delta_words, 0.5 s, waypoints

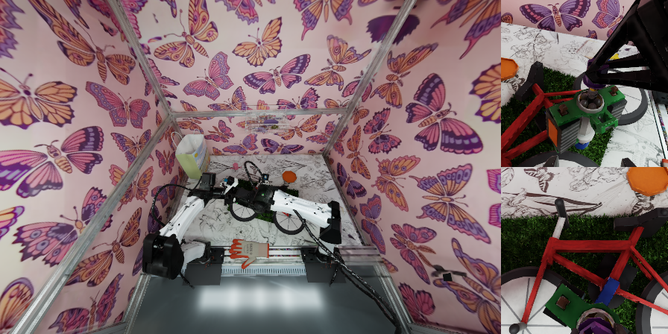R 53 644 351, 15 73 67, 97 0 -23, 20. L -55 644 352, 96 27 8, 11 -13 -99, 38. Camera 883, -1 77 64, 100 2 0

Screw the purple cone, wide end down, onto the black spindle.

R right 2 up 2 near 1 tipright 1 close 20 L left 2 down 5 near 8 tipaway 7 cw 2 tipright 1 open 1
